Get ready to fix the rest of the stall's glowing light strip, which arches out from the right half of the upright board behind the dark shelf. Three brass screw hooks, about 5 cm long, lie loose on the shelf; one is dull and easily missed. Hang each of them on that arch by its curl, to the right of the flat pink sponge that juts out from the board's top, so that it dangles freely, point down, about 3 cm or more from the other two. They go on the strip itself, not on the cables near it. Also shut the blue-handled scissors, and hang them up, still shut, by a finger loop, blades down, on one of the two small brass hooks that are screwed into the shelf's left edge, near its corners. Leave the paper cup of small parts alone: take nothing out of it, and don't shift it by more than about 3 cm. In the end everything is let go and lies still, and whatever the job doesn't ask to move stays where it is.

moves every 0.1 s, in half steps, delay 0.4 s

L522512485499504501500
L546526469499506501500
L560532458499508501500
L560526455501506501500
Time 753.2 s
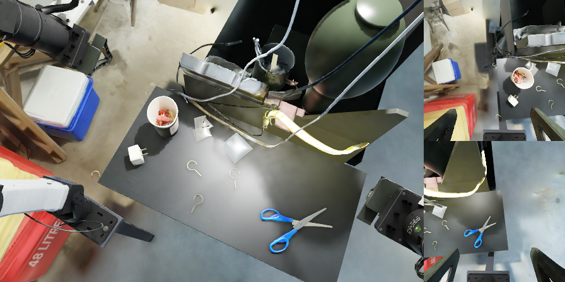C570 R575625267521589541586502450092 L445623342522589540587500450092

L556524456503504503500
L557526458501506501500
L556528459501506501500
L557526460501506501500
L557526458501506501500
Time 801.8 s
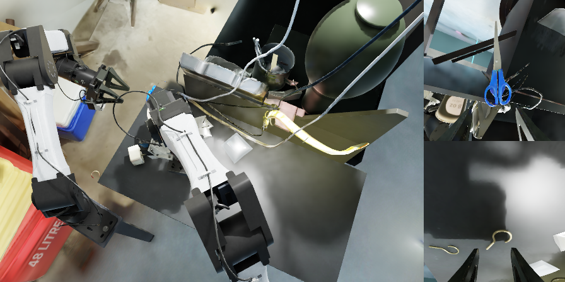C570 R490697304513599492524505597043 L438709364589537474513535593055

R499498510
R500500506
R499500504
hold
hold
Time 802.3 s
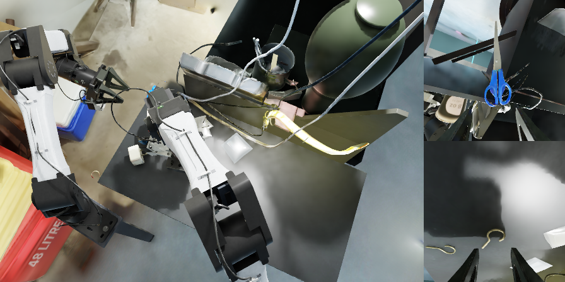C570 R489696306514599495523502597043 L438709364589537474513535593055

hold
R501510499
R501518496
R504522490497502500500
R509524481494502497500
R511528480491502497500
R509530481493500499500
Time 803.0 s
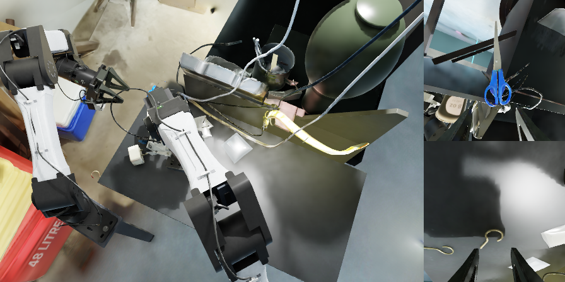C570 R489696308513599498523499597043 L438709364589537474513535593055

R509534481493500499500
R511534480491500497500
R511530480491502497500
R511524480493502496500
R511518480494502497500
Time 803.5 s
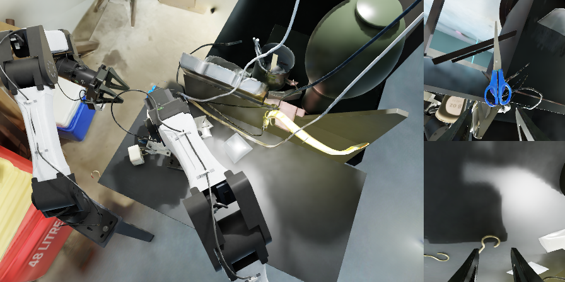C570 R488698308513599498523499597043 L438709364589537474513535593055

R509516481494500497500
R509514481493500499500
R509512481494500497500
R508510486
R505506491
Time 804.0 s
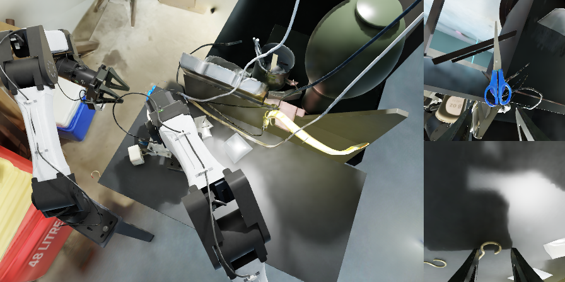C570 R489700308513599497523499597043 L438709364589537474513535593055

R505506491
R505506491497502500479
R505506491497502500479
R505506491497500500490
R505506491
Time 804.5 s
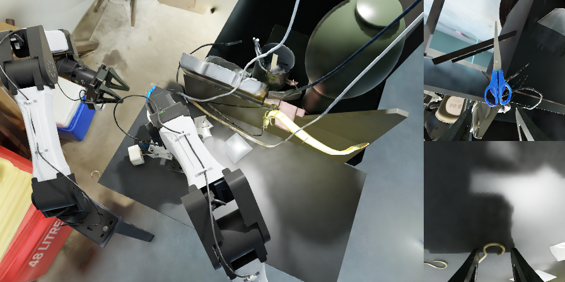C570 R489701307514599496523500597043 L438709364589537474513535593055

R505506491
R505506491
R505506491496502499507
R505506491
R505506491
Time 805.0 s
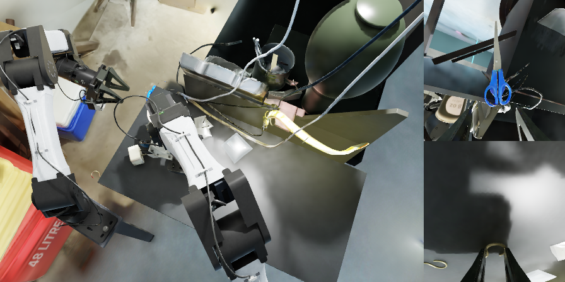C570 R489701307514599497523500597025 L438709364589537474513535593055

R504506493
R504506493
R504506493
R504506493
R504506493
R518476492510496504500
R531446491521492509500
R552428483531486511500
R561410491541484515500
R569402497549482519500
R573408493550480517500
R576422487547478514500
R573430481543476513500
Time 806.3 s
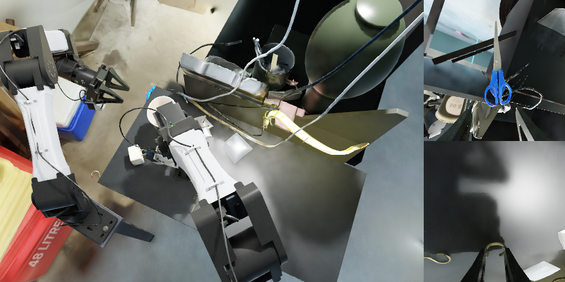C570 R495697303508599510519489597025 L438709364589537474513535593055

R545448488530480509500
R541448489531478511500
R546448489537476513500
R538454486529480511500
R538446489533478512500
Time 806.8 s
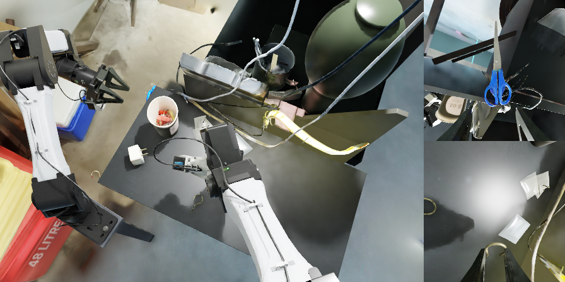C570 R511684301497592540515461591025 L438709364589537474513535593055

R542448490539476515500
R534456488530480512500
R532450486534476513500
R539448488540474516500
R531454488533478512500
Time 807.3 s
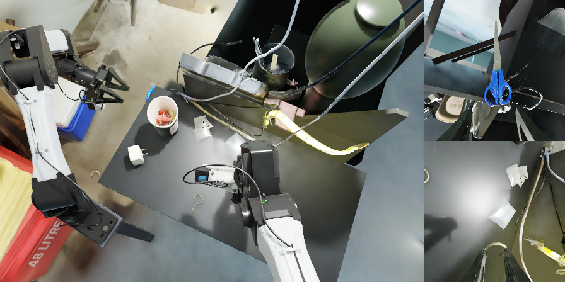C570 R521679299489582555511446583025 L438709364589537474513535593055

R525452488536472512500
R535448486544470514500
R527454487536476512500
R522450485538472512500
R531442485546470513500
